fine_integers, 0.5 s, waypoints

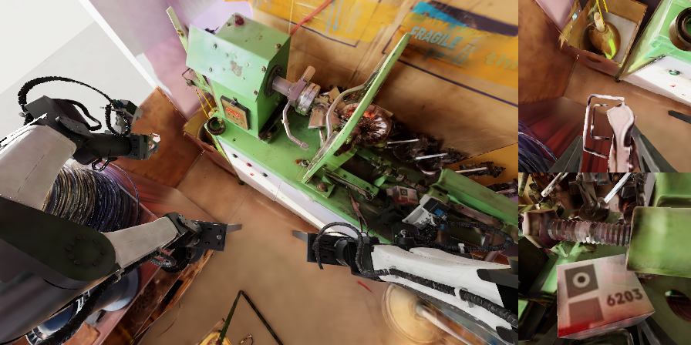R 158 -406 111, 85 -26 -45, -32 -95 -5, 56. L 252 389 207, 46 -4 -89, -9 -100 0, 50. Camera 57 -2 666, 28 8 -96, 10 -99 -5
15756,-40566,11074,25301,-4497,15711,5631,25169,38881,20707,30285,-1296,7355,5007

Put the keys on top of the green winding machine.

12390,-37127,15212,28399,-6739,8852,5113,25177,38911,20710,30290,-1294,7344,4329
